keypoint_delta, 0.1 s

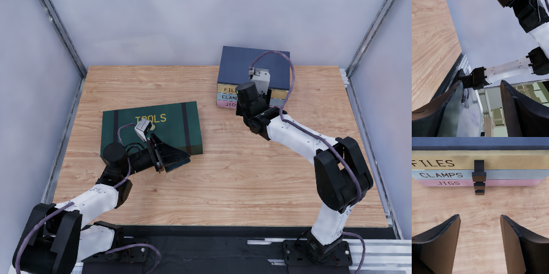R 147 820 624, 13 51 85, 99 -1 -15, 49. L -72 765 401, 91 -1 40, 8 -98 -20, 45. Camera 974, -1 85 52, 100 1 0

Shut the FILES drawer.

done
